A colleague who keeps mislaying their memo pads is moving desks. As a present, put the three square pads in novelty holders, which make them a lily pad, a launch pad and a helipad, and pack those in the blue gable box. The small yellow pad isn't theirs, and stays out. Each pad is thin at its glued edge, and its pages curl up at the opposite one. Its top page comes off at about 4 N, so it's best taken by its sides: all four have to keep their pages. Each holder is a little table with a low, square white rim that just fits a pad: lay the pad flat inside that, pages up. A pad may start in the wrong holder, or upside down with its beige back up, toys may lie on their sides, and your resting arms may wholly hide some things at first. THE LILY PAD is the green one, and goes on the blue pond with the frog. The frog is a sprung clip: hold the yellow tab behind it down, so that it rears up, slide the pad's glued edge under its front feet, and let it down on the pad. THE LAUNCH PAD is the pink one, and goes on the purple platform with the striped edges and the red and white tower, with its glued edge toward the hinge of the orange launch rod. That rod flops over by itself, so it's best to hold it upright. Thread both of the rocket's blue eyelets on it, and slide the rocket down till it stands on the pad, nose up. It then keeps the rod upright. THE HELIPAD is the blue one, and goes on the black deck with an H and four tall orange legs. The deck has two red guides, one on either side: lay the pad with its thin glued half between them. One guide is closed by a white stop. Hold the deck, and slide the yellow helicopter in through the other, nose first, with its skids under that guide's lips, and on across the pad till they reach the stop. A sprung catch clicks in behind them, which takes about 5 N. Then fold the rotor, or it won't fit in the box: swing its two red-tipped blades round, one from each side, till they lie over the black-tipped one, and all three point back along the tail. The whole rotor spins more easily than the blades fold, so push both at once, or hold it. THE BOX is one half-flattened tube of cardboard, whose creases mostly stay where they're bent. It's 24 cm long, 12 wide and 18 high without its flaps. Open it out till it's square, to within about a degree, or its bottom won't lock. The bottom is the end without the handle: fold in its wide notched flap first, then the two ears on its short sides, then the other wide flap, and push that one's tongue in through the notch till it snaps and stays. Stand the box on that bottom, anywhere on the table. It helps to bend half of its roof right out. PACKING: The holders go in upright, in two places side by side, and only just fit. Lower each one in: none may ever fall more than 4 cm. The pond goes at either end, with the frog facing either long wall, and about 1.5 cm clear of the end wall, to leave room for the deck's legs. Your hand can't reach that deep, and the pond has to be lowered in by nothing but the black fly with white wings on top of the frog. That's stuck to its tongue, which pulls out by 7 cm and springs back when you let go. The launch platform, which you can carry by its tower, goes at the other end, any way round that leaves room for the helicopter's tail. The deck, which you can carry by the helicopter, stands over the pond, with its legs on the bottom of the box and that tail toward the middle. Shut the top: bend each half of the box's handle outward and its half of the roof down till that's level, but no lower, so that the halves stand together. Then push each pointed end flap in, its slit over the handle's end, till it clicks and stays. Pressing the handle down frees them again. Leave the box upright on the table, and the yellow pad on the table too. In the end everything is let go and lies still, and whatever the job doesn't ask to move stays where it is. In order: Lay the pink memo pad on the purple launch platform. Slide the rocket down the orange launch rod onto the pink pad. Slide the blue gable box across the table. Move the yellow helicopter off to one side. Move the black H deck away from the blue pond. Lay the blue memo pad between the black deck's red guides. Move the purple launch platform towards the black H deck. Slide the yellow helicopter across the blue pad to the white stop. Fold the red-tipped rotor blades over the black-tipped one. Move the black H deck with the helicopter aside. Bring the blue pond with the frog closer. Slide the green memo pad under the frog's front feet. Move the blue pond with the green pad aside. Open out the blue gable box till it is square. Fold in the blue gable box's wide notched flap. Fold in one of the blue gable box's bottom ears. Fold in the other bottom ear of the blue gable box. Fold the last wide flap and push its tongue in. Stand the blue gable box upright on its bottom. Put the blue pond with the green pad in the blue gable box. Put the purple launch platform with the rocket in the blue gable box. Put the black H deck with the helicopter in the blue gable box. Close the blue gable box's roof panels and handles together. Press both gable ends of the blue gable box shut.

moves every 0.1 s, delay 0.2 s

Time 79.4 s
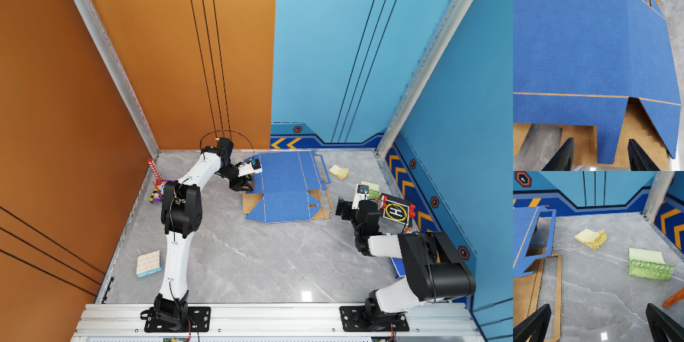C549 R591697384515538591599498484094 L493696400564577505508500400051

L481476523510472494500
L473483531511470495500
L468486536511469495500
L464484540513469495495
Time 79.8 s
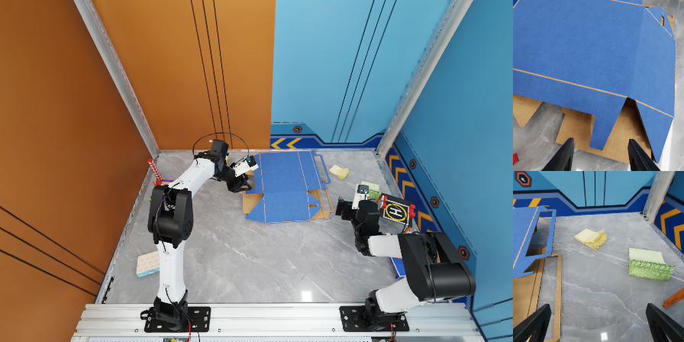C549 R591697384515538591599498484094 L489692399565574519530498405051

L461483542514470495495
L471479534513478497500
L471478534513478497500
L469478534513477497500
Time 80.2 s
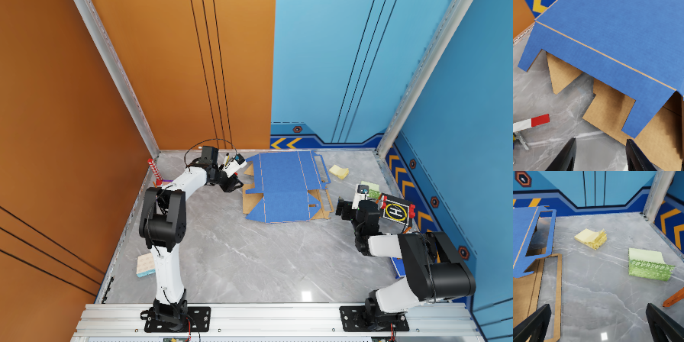C549 R591697384515538591599498484094 L479696407559571538555499417047

L474480527511481497500
L468482529512478497500
L467482531512476497500
L474483525511480498500
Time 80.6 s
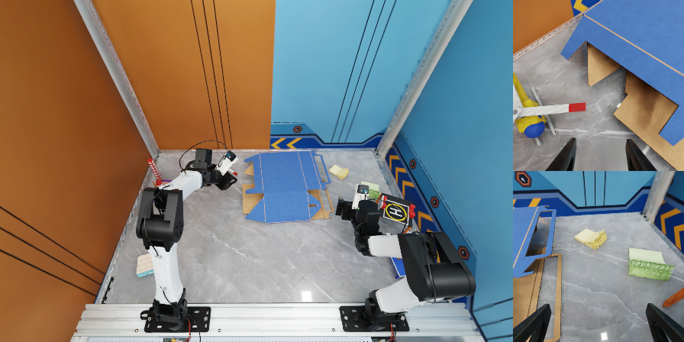C549 R591697384515538591599498484094 L471698413552568551570501428047

L474483525511479498500
L475485524512478497500
L477487521510480498500
L478489520510479498500
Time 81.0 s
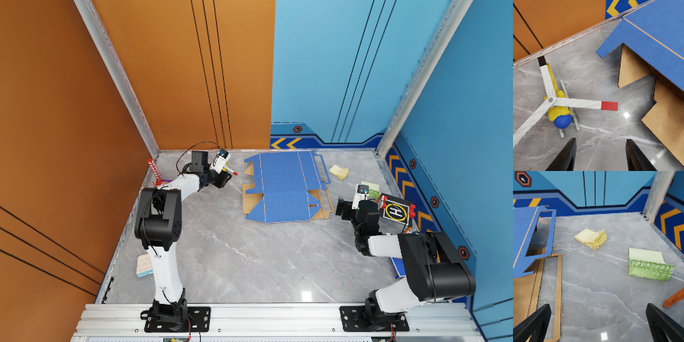C549 R591697384515538591599498484094 L465699418544564563581501442047

L480489520511479498500
L482493517510479498500
L486493514508483498500
L488493513508485498500
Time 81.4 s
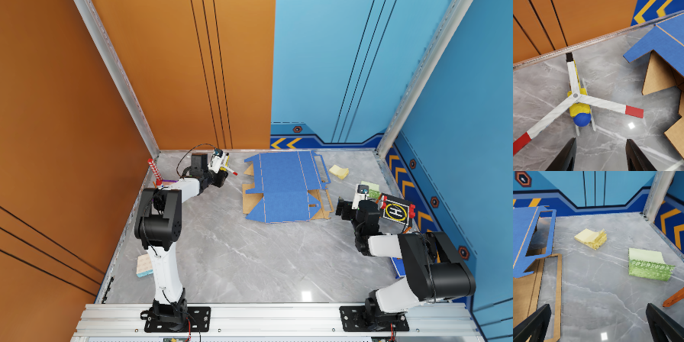C549 R591697384515538591599498484094 L460700422534561572590501457047

L492496511508486499500
L494501509507485499500
L496502508506487499500
L496499508506488499500
